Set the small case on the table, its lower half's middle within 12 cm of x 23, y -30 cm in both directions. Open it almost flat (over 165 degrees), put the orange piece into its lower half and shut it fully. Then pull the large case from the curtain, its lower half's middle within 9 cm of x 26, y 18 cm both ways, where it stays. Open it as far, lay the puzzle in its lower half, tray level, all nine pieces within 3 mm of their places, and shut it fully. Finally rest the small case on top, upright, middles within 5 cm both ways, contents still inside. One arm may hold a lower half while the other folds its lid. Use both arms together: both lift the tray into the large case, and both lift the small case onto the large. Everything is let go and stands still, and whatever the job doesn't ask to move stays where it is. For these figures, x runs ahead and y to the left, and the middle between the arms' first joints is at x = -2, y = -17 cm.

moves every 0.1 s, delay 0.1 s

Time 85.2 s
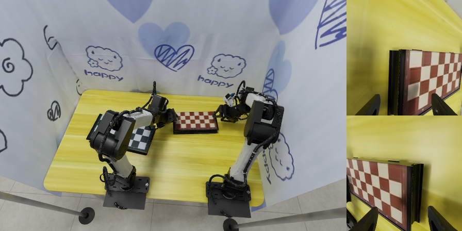C557 R565712383441579516580560502065 L506713380553576537580441507065

L502499503
hold
hold
hold
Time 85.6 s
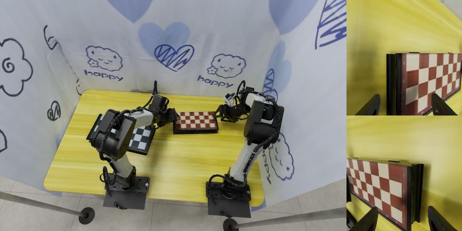C557 R565712383441579516580560502065 L507712381554576538581441504065

hold
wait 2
R495504498500502499500 L505503503499498500500
R488507496500504499500 L510505507499496500500
R488512495500505500500 L510509507499495500500
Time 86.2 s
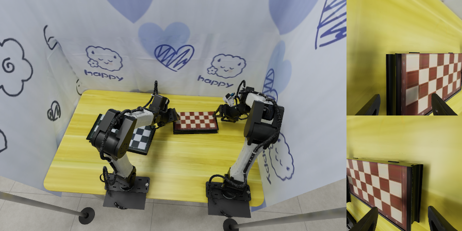C557 R565712384441579517580559502065 L508713381553576537581441504065

R486519493499505501500 L506510506500494499500
R492521496498504501500 L501510505500495499500
R495521497498503501500 L499509503500496499500
R497515499 L498508500499497499500
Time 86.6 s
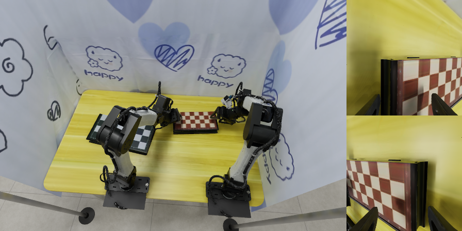C557 R562714382442579520581559499065 L511715383552576539581442505065

R497514497 L497507498498497499500
R496514494 L497506497498497499500
R495515493497501501500 L496507496497497500500
R495515492496501501500 L496508495497497500500
